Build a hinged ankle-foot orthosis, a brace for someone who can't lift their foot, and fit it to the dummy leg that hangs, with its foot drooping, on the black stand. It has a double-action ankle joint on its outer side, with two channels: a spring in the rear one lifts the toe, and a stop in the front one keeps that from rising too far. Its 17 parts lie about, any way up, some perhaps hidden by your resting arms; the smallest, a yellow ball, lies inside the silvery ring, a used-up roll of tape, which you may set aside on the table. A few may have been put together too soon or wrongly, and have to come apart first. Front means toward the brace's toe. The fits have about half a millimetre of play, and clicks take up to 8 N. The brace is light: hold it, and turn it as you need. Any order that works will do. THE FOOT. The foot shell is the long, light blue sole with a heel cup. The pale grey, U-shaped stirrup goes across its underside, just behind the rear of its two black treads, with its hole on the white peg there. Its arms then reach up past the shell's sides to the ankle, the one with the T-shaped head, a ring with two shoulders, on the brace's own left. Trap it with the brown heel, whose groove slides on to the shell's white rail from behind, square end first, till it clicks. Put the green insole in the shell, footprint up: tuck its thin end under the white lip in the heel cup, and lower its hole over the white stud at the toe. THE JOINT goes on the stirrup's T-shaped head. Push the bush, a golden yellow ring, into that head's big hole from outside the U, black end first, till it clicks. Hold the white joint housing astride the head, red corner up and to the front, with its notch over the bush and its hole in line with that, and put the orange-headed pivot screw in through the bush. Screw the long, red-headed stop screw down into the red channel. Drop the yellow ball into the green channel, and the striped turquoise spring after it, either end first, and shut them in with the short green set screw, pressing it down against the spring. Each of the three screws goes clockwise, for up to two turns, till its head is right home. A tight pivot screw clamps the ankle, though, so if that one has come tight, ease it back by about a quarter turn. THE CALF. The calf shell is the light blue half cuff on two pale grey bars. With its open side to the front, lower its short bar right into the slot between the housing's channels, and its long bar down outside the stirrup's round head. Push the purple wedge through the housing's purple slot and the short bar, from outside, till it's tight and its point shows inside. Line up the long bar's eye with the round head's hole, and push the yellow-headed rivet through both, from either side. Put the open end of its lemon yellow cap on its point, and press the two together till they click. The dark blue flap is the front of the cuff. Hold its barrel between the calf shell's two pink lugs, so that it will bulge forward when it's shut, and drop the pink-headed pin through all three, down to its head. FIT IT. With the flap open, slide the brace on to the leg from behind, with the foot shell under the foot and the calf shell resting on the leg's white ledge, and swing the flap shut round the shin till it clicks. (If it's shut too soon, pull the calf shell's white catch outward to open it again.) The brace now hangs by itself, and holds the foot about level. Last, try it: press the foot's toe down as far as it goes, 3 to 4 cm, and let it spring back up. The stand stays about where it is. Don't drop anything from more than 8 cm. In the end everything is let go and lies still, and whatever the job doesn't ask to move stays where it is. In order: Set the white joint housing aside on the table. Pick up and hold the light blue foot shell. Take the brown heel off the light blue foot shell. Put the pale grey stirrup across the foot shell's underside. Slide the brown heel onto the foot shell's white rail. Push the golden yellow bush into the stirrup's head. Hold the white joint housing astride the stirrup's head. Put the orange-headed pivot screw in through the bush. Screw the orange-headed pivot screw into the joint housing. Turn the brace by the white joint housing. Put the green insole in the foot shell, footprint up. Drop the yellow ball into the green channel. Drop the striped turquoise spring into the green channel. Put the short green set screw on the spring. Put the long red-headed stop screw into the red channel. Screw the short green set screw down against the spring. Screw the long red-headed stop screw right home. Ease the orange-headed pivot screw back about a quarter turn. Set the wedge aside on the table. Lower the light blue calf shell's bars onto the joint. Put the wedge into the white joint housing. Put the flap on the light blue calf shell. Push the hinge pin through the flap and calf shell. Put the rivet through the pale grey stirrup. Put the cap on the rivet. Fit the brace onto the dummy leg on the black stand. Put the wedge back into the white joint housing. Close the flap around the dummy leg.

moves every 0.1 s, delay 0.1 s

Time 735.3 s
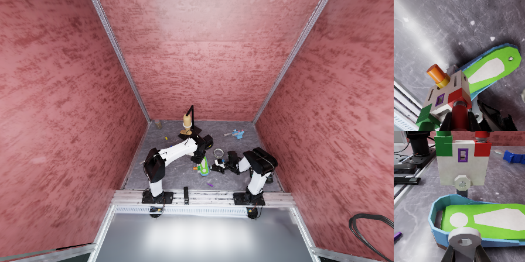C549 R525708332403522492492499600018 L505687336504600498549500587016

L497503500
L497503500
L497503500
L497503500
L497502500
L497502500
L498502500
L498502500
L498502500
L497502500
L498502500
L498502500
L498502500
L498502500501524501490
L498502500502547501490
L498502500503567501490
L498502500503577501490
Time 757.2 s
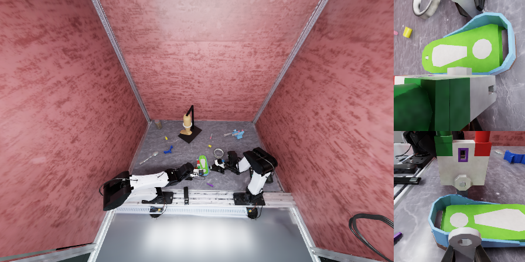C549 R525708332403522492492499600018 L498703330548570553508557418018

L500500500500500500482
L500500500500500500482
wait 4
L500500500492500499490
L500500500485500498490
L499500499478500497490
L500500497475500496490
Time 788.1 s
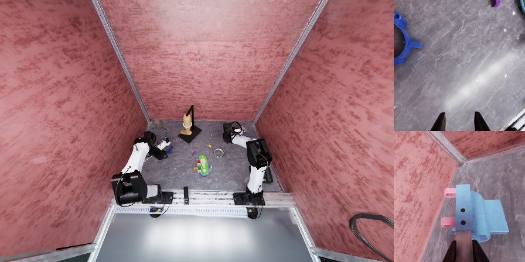C549 R591689411565539565537559428016 L445686347537591517579479443029

R469482495495480485490
R470479496497479485490
R470476496499479485490
R470474496500479485490
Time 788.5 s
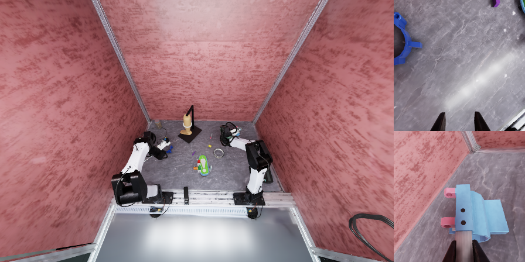C549 R582689408556539573560542432016 L445686347537591517579479443029

R469473496501479485490
R469473495502479485490
R469474494502480484490
R469473493503480484490
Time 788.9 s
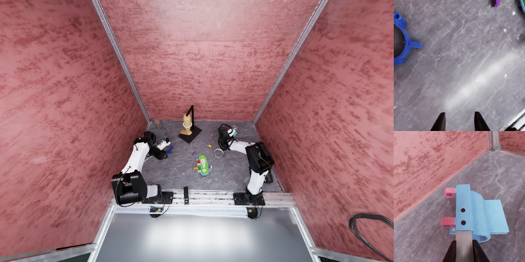C549 R573688406545537581579525444016 L445686347537591517579479443029

R470472492504480484490
R470472491505480484490
R471471491506480483490
R471471490507480483490
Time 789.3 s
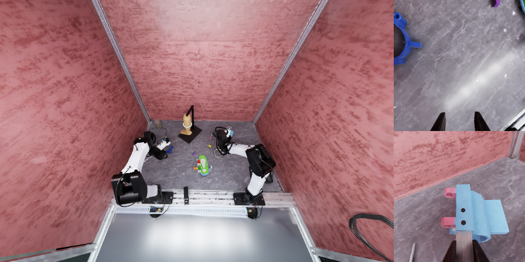C549 R564687403534535587592506461016 L445686347537591517579479443029

R472470490508481484490 L510490504499495497506
R472469489508481485490 L521479508499490493506
R479469493509486490490 L520478508499490492500
R480470492510487491490 L525473508498488489500
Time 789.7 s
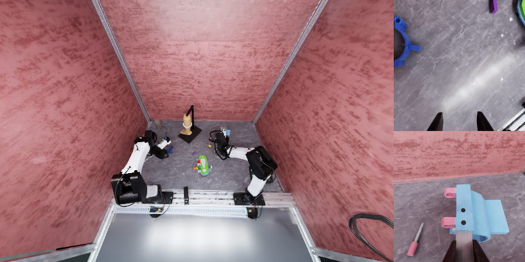C549 R556685399523532592597488480016 L449682349538590519581477446034

R481471491510487490490 L527470506496486487500
R482473491510488491490 L528470505496487487500
R481471490510487491490 L530467504495486486500
R480469489511487491490 L531467501494485484500
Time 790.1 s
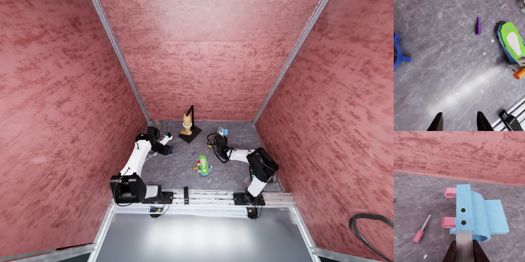C549 R551684397516529594596474492016 L456674351545587521584467457034

R482469489511488492490 L529469500494486485500
R481469488512487492490 L530466498493486484500
R481469487513487491490 L531463496492486484500
R483470488512488493490 L529464495493488485500
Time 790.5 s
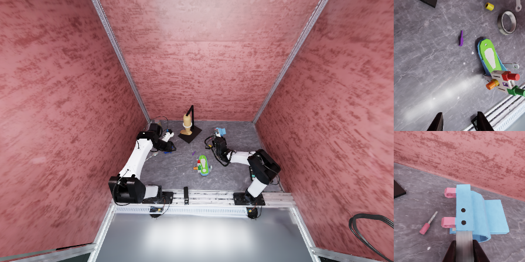C549 R546683393507527596592461504016 L464666351553582521584454471034

R482469487513488492490 L530463492492488484500
R482467486514487492490 L530462489490488484500
R484468486514488493490 L528464489491490485500
R484468485514488492490 L527462488491490484500
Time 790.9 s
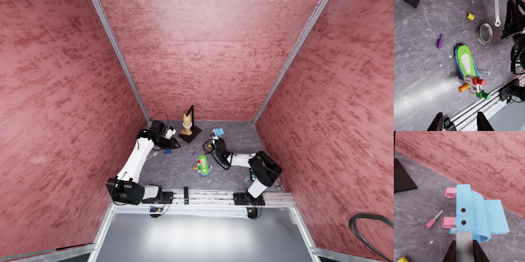C549 R541682389499524597584448514016 L473656349561577520579441484034

R483467485515488492490 L527462485489490484500
R485467485514489493490 L525464485489492485500
R485467484515488493490 L526462482488492485500
R485466483515488492490 L526461480487492484500
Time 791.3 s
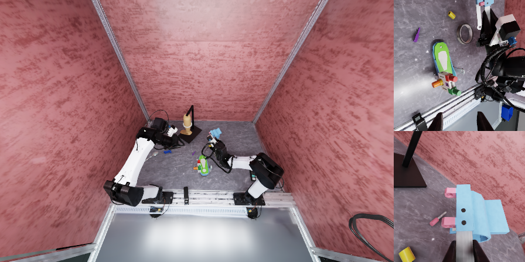C549 R537680385491520597574436521016 L480647346568571518572431498034

R486468484515489494490 L523465480488494486500
R485467482516489493490 L522463477487494486500
R486467481517489493490 L521462475485494485500
R488468482516490494490 L520465477486495487500
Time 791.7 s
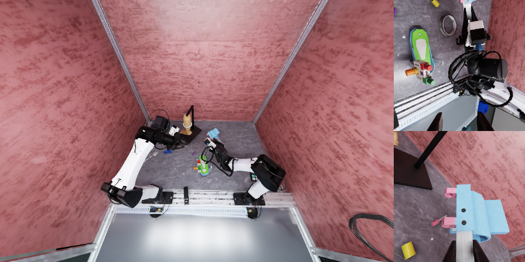C549 R533678380482517597561424524016 L487638340575565513564424512034

R487465480518489493490 L520465477484496487500
R487464477519488491490 L521465477481496487500
R486463473521487490490 L521475489477495489500
R486463472521486489490 L520486502474494492500
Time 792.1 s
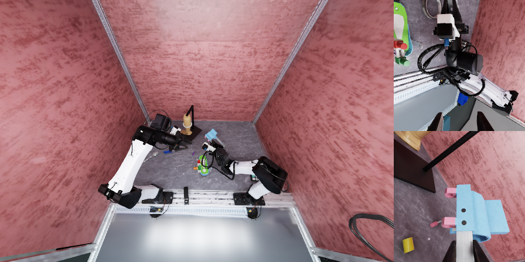C549 R529677374473513596544414524016 L493628333582558507554420526034

R487462471523487489490 L519500518471493496500
R488462470524487489490 L518506524471493498500
R489462469525487489490 L517508524472494499500
R491462469525488489490 L515507523473494499500
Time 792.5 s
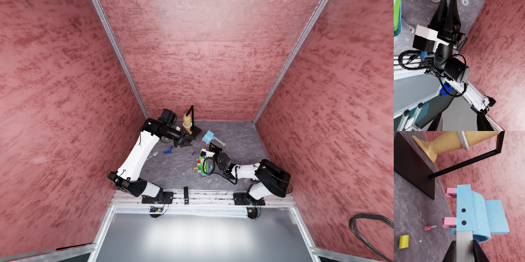C549 R524674366462507592523404517016 L498631341581558497551431552034

R493460468526489490490 L515508522473494499500
R494460467527489491490 L515510521473494499500
R495462468526490492490 L513512519474494500500
R497464471524491494490 L511511516476494500500
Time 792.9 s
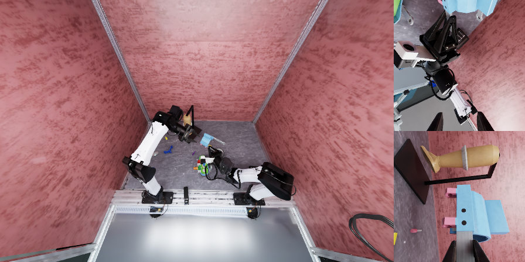C549 R522671358452501588503400502016 L504636349580558487549448570034

R499464475522492497490 L508508513480494499500
R501466482518494501490 L505503507485496499500
R501468483516495503490 L503501505487497498500
R501470483515496504490 L503501505489497498500
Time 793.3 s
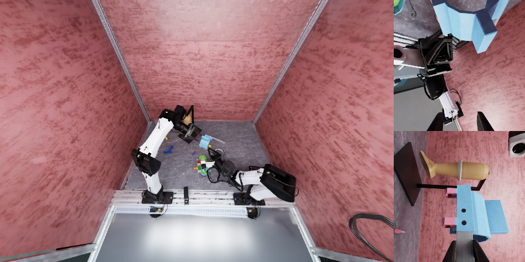C549 R520669353447496585492401491016 L506639353580557482547460579034

R501471483514495504490 L503503506489497499500
R503471484513496505490 L503504506489497499500
R503471485513496505490 L504503507490497499500
R503471484513496505490 L503503506490497499500
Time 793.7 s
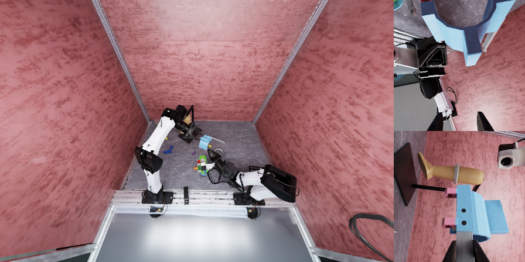C549 R520668351444494583487402484016 L507641355580557480545466582034

R503472484513496505490 L503503506490497499500
R503473486511496506490 L502501504491498498500
R503474489509497508490 L501500502493499498500
R504474491508497509490 L500498500495499498500
